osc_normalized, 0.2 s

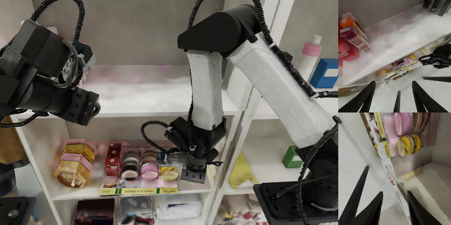R 248 -144 166, 36 -7 -93, 90 -25 37, 48. L 227 146 453, 72 -26 -65, -44 -89 -14, 73. Camera -230 13 769, 79 -11 -60, -10 -99 5

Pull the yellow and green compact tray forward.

[0.077, 0.057, -0.251, -0.047, -0.001, 0.127, 0.13, 0.000, 0.000, 0.000, -0.004, -0.003, 0.007, -0.52]
